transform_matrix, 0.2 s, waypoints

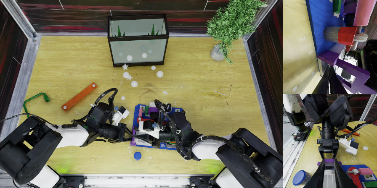R 188 5 92, 9 95 -29, 99 -10 -1, 23. L 185 21 26, -10 -84 -53, -5 -53 85, 0. Camera 4 -5 857, 42 -1 -91, 0 -100 1
right matrix: 0.036 0.995 0.093 0.188 0.292 -0.100 0.951 0.005 0.956 -0.007 -0.294 0.092; gripper: 0.023
left matrix: 0.994 -0.051 -0.098 0.185 -0.110 -0.531 -0.840 0.021 -0.009 0.846 -0.533 0.026; gripper: 0.000

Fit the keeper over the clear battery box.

right matrix: 0.031 0.995 0.095 0.190 0.273 -0.100 0.957 0.008 0.962 -0.004 -0.274 0.098; gripper: 0.036
left matrix: 0.990 -0.097 -0.099 0.188 -0.133 -0.473 -0.871 0.011 0.038 0.876 -0.482 0.040
